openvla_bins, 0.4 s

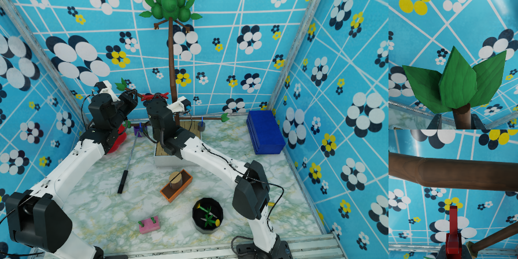R -139 -122 683, -21 -74 64, 8 64 76, 11. L -246 -143 717, 18 -71 68, 68 -41 -60, 26. Camera 839, -1 -65 -76

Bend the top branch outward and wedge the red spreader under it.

128 116 135 129 127 129 0 128 128 128 128 128 128 71
